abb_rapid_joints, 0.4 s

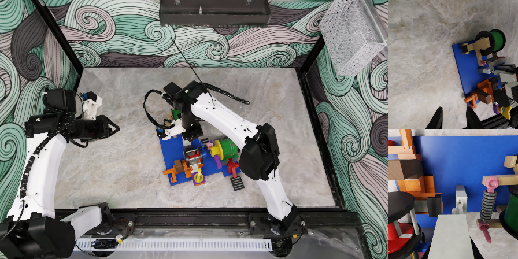R joints 46 128 122 -85 -2 -60, 293 10 134, -2 2 -100, 96 28 -1, 28. L joints 10 69 66 -64 28 -3, 271 265 223, 42 -41 -81, 0 -89 45, 29. Camera -90 0 890, 48 -1 -88, 0 -100 1
T_ROB_R: MoveAbsJ [46.3,128.3,122.4,-85.0,-2.0,-60.2], vmax, fine, tool0;
T_ROB_R: g_MoveTo 27.9;
T_ROB_L: MoveAbsJ [9.7,69.3,66.3,-63.7,28.3,-3.2], vmax, fine, tool0;
T_ROB_L: g_MoveTo 28.5;

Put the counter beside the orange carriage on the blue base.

T_ROB_R: MoveAbsJ [46.3,127.3,119.5,-82.3,-2.0,-60.2], vmax, fine, tool0;
T_ROB_R: g_MoveTo 0.0;
T_ROB_L: g_MoveTo 29.3;
